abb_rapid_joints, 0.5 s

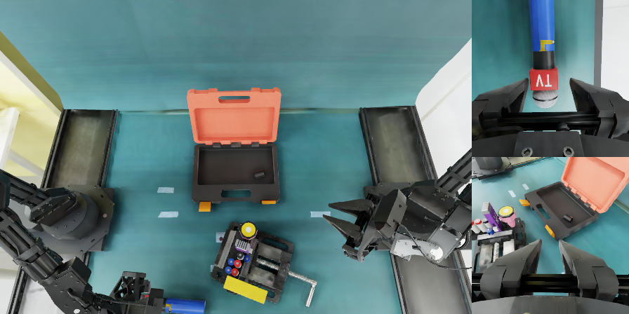R joints 53 -31 60 -68 74 115, -30 -214 198, 49 76 -44, 84 -54 0, 24. L joints -51 1 40 17 39 -58, -229 232 44, -2 -24 -97, -100 10 0, 61. Camera -202 -7 873, 42 1 -91, 0 -100 -2
T_ROB_R: MoveAbsJ [52.6,-30.5,59.9,-68.4,73.9,115.4], vmax, fine, tool0;
T_ROB_R: g_MoveTo 23.8;
T_ROB_L: MoveAbsJ [-50.6,1.1,40.5,16.5,39.4,-57.8], vmax, fine, tool0;
T_ROB_L: g_MoveTo 60.8;

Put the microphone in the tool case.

T_ROB_R: g_MoveTo 23.4;
T_ROB_L: MoveAbsJ [-49.4,4.2,41.6,17.8,35.8,-59.0], vmax, fine, tool0;
T_ROB_L: g_MoveTo 61.9;
